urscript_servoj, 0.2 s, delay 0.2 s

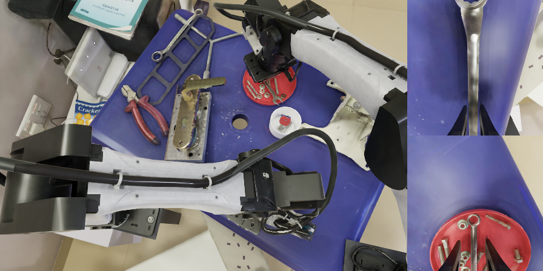R joints 42 139 119 -56 2 4, 398 42 25, 20 15 -97, 61 -80 0, 27. L joints -74 101 62 -48 4 31, 75 4 30, -5 -8 -100, -96 27 2, 13. Camera 24 35 663, 28 17 -95, 22 -97 -10
servoj([0.7277, 2.4340, 2.0824, -0.9754, 0.0344, 0.0753]) # right
rq_move(179) # right
servoj([-1.2997, 1.7541, 1.0875, -0.8418, 0.0748, 0.5492]) # left
rq_move(219) # left

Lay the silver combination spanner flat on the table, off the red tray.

rq_move(177) # right
servoj([-1.3132, 1.7620, 1.0563, -0.7872, 0.0850, 0.5614]) # left
rq_move(237) # left
